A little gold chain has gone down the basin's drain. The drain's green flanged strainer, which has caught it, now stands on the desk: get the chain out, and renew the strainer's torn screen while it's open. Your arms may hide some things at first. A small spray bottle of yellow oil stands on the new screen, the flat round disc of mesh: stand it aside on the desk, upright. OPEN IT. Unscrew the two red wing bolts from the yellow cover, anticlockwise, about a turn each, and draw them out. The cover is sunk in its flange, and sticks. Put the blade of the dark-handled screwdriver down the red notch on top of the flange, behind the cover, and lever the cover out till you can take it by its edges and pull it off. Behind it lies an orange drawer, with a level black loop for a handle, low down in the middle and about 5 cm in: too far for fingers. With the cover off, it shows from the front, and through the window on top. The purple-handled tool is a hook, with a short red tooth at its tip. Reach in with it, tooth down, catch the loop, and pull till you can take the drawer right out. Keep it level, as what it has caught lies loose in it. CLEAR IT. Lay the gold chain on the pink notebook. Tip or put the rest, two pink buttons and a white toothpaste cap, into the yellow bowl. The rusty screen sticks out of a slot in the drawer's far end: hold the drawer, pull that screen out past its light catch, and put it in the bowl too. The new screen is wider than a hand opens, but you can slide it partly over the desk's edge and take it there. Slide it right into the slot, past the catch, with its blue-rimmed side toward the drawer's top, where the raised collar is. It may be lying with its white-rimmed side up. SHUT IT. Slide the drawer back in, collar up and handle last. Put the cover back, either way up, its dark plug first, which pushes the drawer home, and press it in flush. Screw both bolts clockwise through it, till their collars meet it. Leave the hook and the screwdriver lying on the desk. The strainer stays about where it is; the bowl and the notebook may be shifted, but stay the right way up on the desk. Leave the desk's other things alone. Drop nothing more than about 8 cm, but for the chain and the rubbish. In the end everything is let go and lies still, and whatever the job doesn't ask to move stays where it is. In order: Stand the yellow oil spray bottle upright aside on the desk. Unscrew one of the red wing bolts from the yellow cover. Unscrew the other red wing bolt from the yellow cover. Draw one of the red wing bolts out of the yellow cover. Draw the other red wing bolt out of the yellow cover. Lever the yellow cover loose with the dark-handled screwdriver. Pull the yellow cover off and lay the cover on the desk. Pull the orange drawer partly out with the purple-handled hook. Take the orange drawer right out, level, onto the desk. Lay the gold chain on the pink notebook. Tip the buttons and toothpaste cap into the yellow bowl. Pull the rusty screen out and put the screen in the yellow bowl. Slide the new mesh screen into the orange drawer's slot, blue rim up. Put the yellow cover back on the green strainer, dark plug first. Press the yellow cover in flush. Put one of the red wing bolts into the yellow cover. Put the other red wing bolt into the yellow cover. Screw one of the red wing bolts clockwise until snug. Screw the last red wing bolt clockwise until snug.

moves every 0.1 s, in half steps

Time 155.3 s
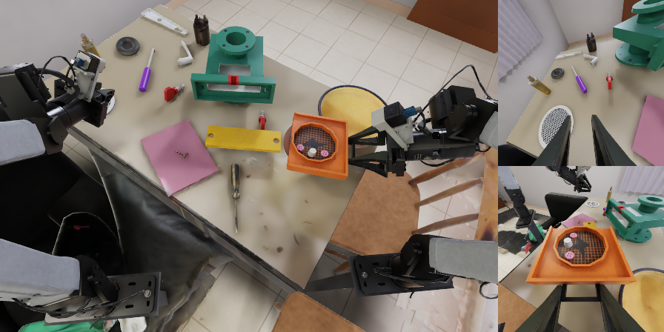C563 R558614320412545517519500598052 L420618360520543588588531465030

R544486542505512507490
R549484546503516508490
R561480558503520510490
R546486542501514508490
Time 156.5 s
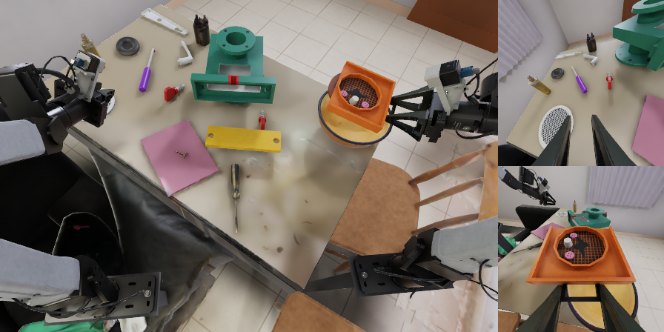C563 R579606341416536541543495590052 L420618360520543588588531465030

R525498523493512509490
R523500519493510509490
R520500515491510509490
R520500513491508507490
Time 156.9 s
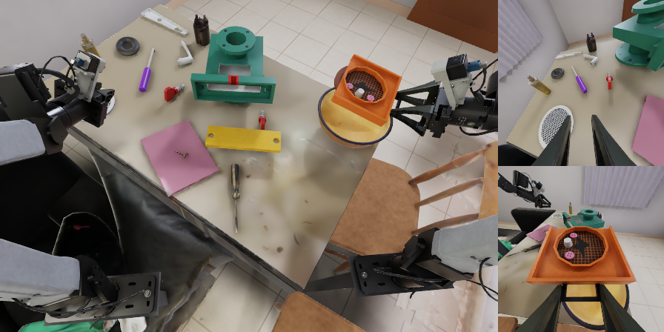C563 R582605344417535544546496589052 L420618360520543588588531465030

R520502515493508507490
R520502515493508507490
R516504512493506507490
R513504508493506507490
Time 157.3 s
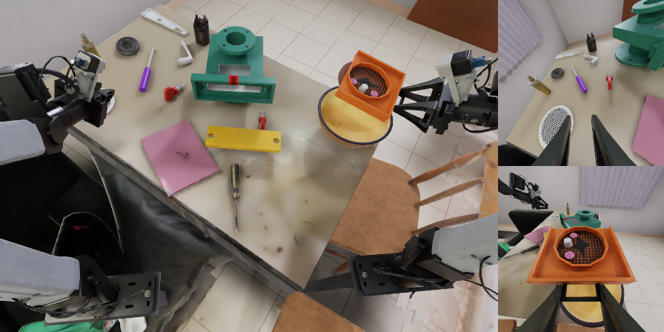C563 R584604346418534546548497588052 L420618360520543588588531465030

R511506505493504505490
R508508503493504505490
R508508503495504505490
R506508501493504505490
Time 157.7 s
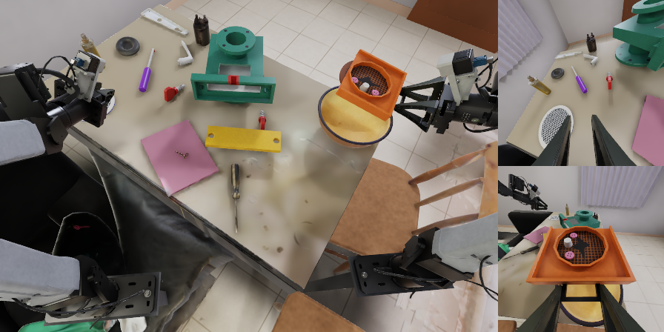C563 R584604346418534547549498587052 L420618360520543588588531465030

R506508501495502505490
R502506500
hold
hold
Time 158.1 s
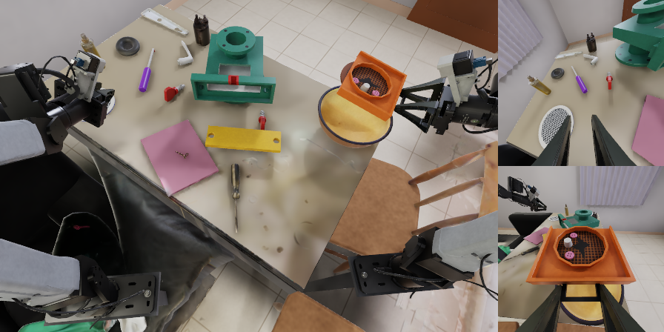C563 R585605347418533547550500587052 L420618360520543588588531465030

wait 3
R500498500466514519490 L525494494511510507500
R500498500431528538490 L551488489520520511500
R500498500403540556490 L572490480524528515500
R500498500388546564490 L587490476527534516500
